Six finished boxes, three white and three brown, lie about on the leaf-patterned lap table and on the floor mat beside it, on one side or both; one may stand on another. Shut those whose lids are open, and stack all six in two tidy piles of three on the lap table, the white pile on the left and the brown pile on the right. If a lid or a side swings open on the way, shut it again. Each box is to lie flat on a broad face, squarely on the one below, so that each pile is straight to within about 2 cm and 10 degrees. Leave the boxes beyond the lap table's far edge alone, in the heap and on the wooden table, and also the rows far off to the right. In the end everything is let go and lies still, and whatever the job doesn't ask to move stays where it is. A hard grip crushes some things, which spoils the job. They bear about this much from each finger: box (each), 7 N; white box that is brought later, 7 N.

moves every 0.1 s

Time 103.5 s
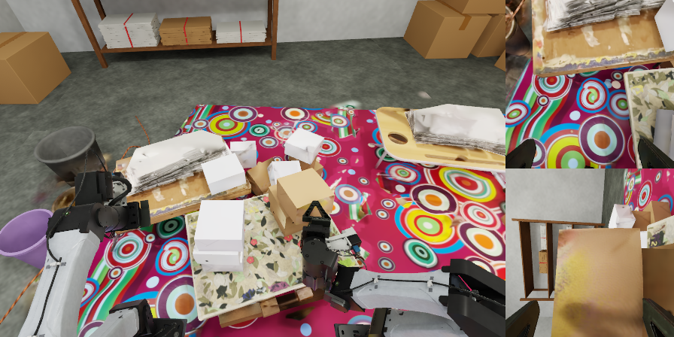C547 R542653351517505598506600494091 L412653347489582556598500519092

R494483518503502504500
R494490517502501502500
R493493515
R494491514
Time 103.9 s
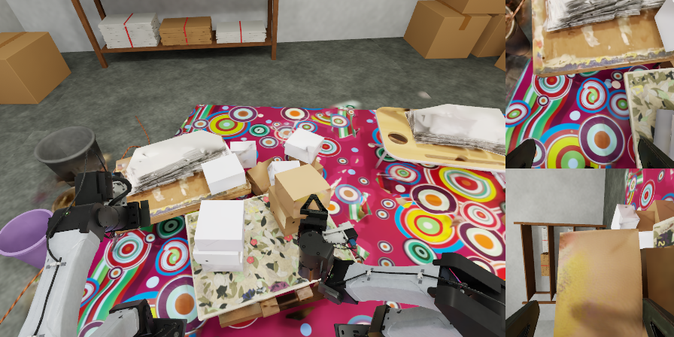C547 R541652355518505598505600494091 L412653347489582556598500519092

R494490514
R494490513
R496491510
R496491510
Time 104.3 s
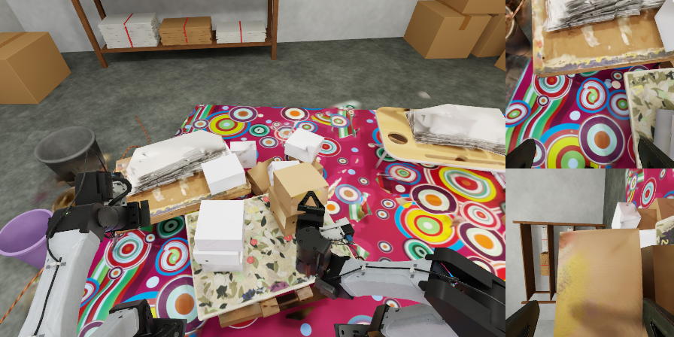C547 R539652358518505598505600494091 L412653347489582556598500519092

R496491511
R496491511
R497491509
R498490507
